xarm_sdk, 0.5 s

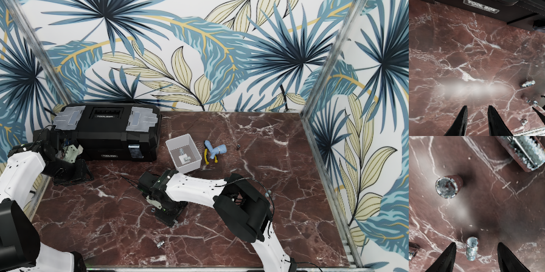R 204 37 23, 0 1 -100, 85 -52 0, 52. L 297 333 130, 24 -27 -93, 11 -95 30, 27. Camera -108 -61 880, 62 -1 -78, 0 -100 1
right.set_servo_cartesian([204.5, 37.1, 22.8, -179.9, -0.5, 58.5])
right.set_gripper_position(482)
left.set_servo_cartesian([296.8, 333.4, 129.5, 162.2, -11.5, 10.2])
left.set_gripper_position(256)

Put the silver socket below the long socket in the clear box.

right.set_servo_cartesian([201.1, 36.0, 19.1, -180.2, 0.2, 57.6])
right.set_gripper_position(489)
left.set_servo_cartesian([296.7, 333.4, 129.5, 162.2, -11.5, 10.2])
left.set_gripper_position(247)
